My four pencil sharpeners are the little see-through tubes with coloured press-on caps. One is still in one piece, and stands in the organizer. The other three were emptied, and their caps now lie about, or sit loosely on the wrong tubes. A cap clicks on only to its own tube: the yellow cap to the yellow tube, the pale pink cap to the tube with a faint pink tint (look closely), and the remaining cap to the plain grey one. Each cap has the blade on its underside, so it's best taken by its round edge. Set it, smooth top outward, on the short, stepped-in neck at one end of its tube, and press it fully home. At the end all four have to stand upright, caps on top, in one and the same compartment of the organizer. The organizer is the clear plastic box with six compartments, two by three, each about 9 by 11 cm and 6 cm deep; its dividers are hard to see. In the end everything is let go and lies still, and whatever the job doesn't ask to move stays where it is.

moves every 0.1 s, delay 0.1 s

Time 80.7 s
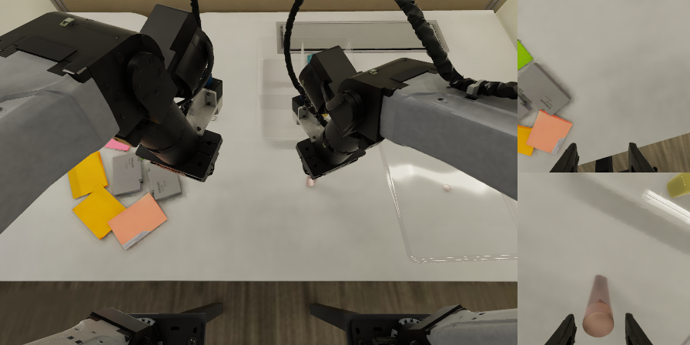C566 R530620308494599514591499542043 L476600298505599514594500465043

R501505496
R501505496
R501505496
R501505496
R501505496
R501505496
R501505496
R501504497
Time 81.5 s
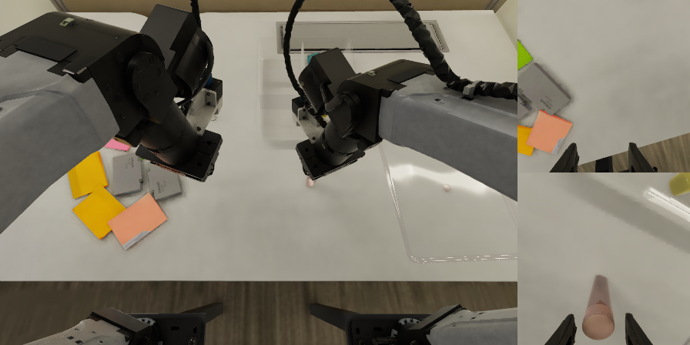C566 R530621307495599513591499542043 L476600298505599514594500465043

R500502498
hold
hold
hold
R499500500500500500460
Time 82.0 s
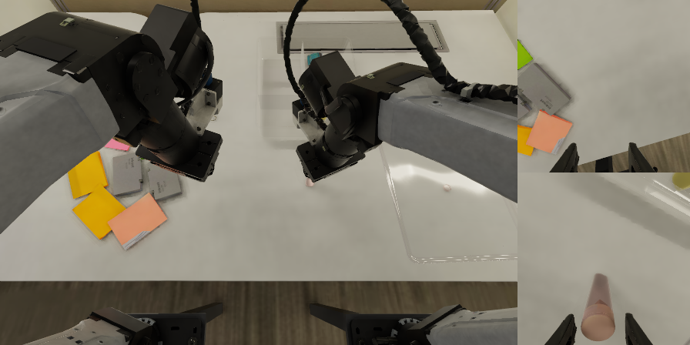C566 R530621307495599513591499542043 L476600298505599514594500465043

R499500500500500500460
R499500500500500500476
R499500500500500500476
R499500500500500500476
R501492498499500499490
R502485495498500499490
R502478497
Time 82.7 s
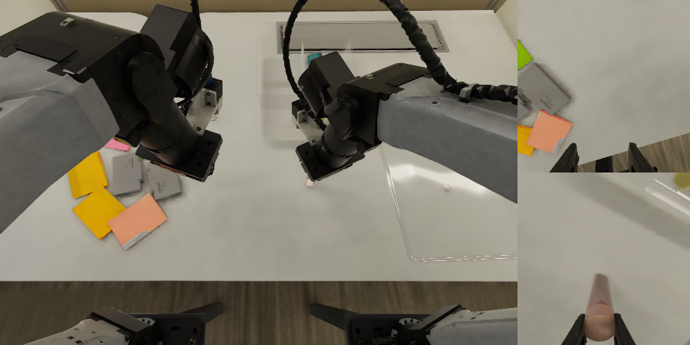C566 R530621306495599512590499543025 L476600298505599514594500465043

R501472500
R500473502502500500490
R500476502
R500480501
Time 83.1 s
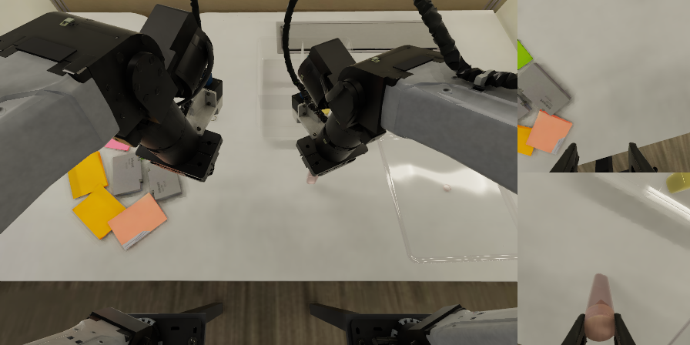C566 R530616307496599511590499543025 L476600298505599514594500465043

R500480503503500501490
R500483504503500501490
R500486503503500501490
R500487503503500501490
